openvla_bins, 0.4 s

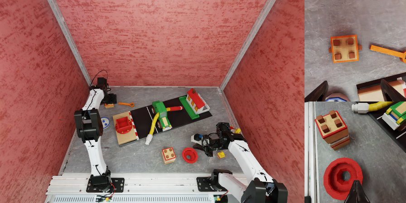R 248 264 793, -70 32 64, 22 -76 62, 0. L -313 5 1003, -4 28 96, 99 -10 7, 82. Camera 886, 1 -63 -78

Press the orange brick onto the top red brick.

128 128 128 128 128 128 0 123 126 134 127 125 126 224
